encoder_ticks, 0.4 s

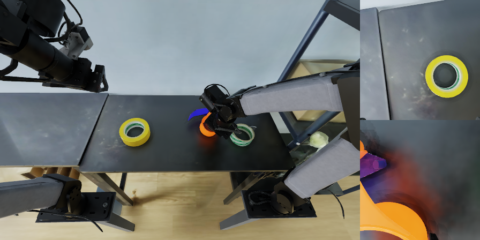R joints 37 93 48 -30 18 78, 273 -160 21, 37 -9 -92, -65 -74 -19, 12. L joints -16 66 81 -74 -3 -5, 253 251 266, 49 -8 -87, -16 -99 -1, 92. Camera -99 10 551, 62 -3 -78, -2 -100 2
2473,3101,2597,1703,2256,2934,12,1866,2799,2968,1201,2018,1986,92

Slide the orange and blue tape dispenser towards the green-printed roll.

2475,3105,2586,1722,2281,2942,0,1679,2768,2891,1290,1901,1836,92
